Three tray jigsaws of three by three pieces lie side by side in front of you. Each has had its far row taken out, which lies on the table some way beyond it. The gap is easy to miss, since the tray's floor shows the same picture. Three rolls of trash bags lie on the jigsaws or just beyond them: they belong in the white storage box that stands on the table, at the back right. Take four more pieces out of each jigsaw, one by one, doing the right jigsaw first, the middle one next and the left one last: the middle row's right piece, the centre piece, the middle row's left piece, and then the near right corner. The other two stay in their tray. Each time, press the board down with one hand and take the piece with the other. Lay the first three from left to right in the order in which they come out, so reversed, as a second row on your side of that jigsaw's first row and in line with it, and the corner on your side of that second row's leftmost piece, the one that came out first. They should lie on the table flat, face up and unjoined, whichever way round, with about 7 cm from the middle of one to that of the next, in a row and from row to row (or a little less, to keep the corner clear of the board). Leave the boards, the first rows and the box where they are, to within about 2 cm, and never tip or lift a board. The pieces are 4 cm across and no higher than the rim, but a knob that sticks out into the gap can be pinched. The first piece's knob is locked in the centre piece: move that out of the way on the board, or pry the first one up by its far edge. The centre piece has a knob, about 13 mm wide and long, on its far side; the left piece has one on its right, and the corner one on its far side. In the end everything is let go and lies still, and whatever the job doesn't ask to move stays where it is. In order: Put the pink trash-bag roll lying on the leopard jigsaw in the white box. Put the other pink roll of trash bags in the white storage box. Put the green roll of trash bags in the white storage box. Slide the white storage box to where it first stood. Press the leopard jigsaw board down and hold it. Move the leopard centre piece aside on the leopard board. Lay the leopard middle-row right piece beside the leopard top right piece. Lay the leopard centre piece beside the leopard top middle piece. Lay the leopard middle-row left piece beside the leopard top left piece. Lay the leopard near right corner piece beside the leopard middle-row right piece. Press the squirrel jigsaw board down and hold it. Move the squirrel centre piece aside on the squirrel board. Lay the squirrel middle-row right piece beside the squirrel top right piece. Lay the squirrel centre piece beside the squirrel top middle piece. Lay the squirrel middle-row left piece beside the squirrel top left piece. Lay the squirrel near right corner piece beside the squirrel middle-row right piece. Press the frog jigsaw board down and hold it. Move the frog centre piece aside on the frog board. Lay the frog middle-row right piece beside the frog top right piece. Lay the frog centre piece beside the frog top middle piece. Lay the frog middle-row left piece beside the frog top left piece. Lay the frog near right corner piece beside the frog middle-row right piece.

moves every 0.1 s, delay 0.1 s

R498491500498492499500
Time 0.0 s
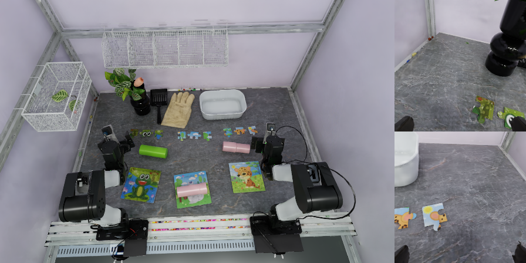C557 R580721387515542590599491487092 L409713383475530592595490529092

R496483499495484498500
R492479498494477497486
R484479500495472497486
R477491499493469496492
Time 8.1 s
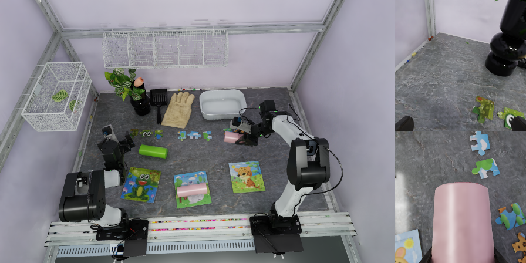C557 R543715380435575513521502598043 L409713383475530592595490529092

R495498531499520499490
R497502539500522499490
R496504546500524499490
R494506555501527499490
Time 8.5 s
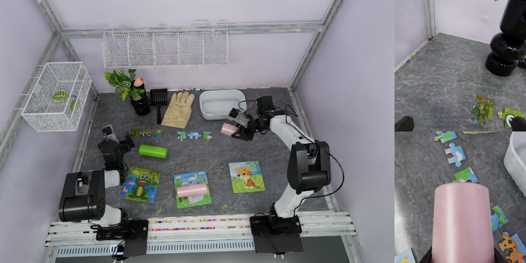C557 R540711388439575526542503590043 L409713383475530592595490529092

R492507559501529498490
R494507560502531498490
R495505561502532498490
R496504562503533499490
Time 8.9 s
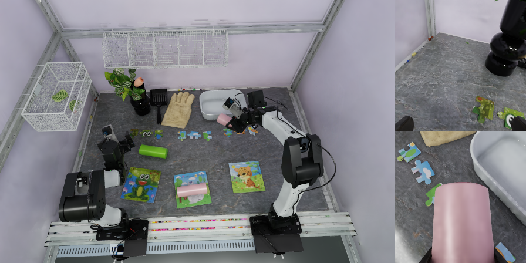C557 R536712400447576537561504579043 L409713383475530592595490529092

R497504562503533499490
R497505562504533498490
R497505561504533498490
R498504560504533498490
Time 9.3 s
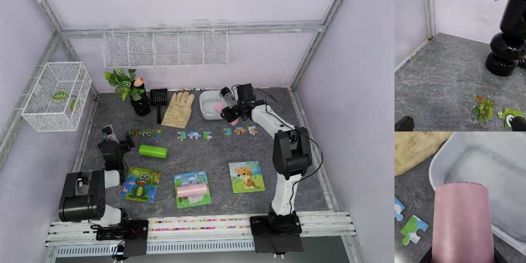C557 R532712415460577549580504560043 L409713383475530592595490529092

R499504559504533498490
R502506553503533498490
R504510546501533498490
R507525535500533497490
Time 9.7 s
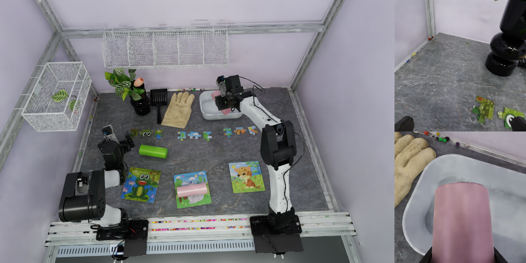C557 R527710432475576560593503536043 L409713383475530592595490529092

R509538528500534497490
R511549519500526496490
R512549515500518496490
R512539514502511497490
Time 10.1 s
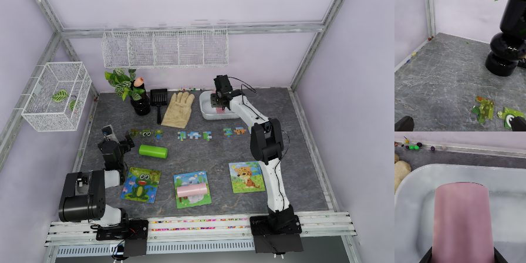C557 R526719437490578562599502513043 L409713383475530592595490529092

R511529515505508497490
R510531514505506497490
R510531511503505496490
R511536509501505496490
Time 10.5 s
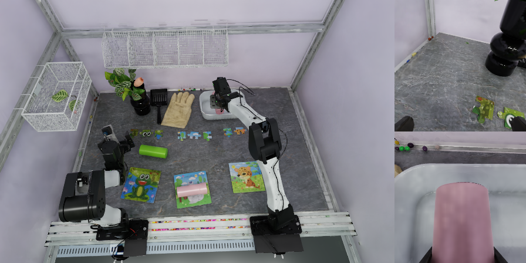C557 R526722440492576564600503509043 L409713383475530592595490529092

R511539507500505495490
R511542505499505495490
R511539505499504495490
R511531507501504496490
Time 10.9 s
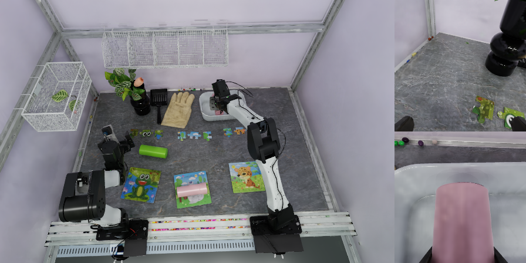C557 R526727440493577563600503508043 L409713383475530592595490529092

R510525509503504497490
R509521509503504497490
R508520509503504497490
R508519508503504497490
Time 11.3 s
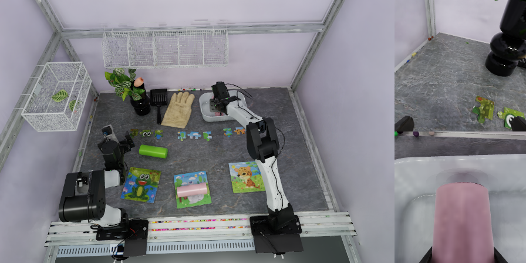C557 R526730440493578563600502508043 L409713383475530592595490529092

R508517508503504497490
R509516508503504497490
R509516508503504497490
R508515506502503497490
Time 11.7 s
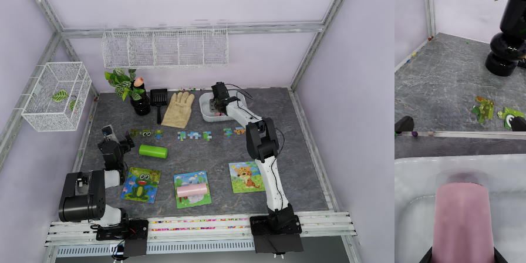C557 R527732441494577563600502507043 L409713383475530592595490529092

R506510505502503497490
R504502504502502498490
R503497503
R501498501
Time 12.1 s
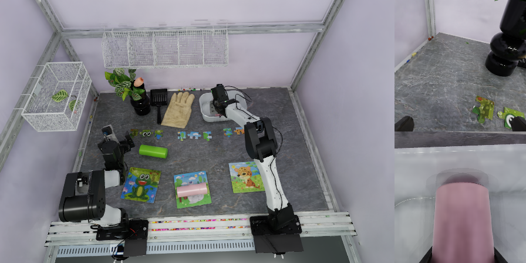C557 R528735441497576564600499505043 L409713383475530592595490529092

hold
hold
hold
R500499500500499501515
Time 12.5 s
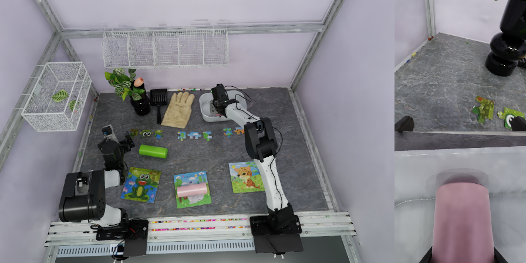C557 R528735442498576565600499505043 L409713383475530592595490529092

R500499500500500501515
R500500500500499501512
hold
R500501498
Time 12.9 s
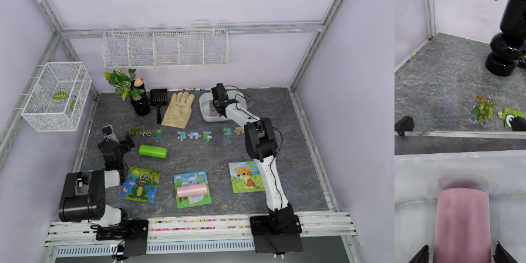C557 R528734442498575566600499505057 L409713383475530592595490529092

R500502497
R500491497
R499480498
R499463498
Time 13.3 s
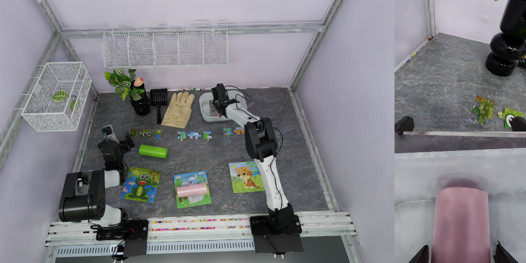C557 R528735442497576565600499505057 L409713383475530592595490529092

R499446500
R496439495501492500500
R495440485501484500500
R493454470500480499521
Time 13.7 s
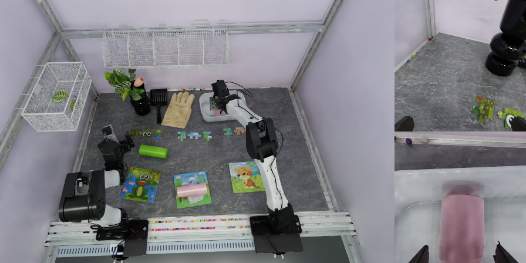C557 R528727442496577564600499508057 L409713383475530592595490529092

R490467459500479499521
R486480454500479499512
R482484456502478500500
R480482459503478501500
